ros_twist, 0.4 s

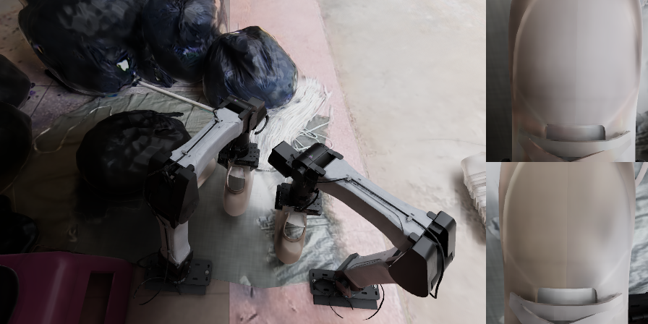R 165 -83 161, -3 -2 -100, -10 -99 3, 74. L 299 88 154, -3 1 -100, -6 -100 0, 75. Camera -110 49 844, 53 3 -85, 8 -100 1

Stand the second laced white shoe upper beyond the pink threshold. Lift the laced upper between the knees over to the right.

right_twist: {linear: {x: 0.000, y: 0.000, z: -0.001}, angular: {x: 0.00, y: 0.00, z: 0.01}}
right_gripper: {position: 0.050}
left_twist: {linear: {x: 0.000, y: -0.002, z: -0.001}, angular: {x: 0.00, y: 0.00, z: 0.00}}
left_gripper: {position: 0.050}
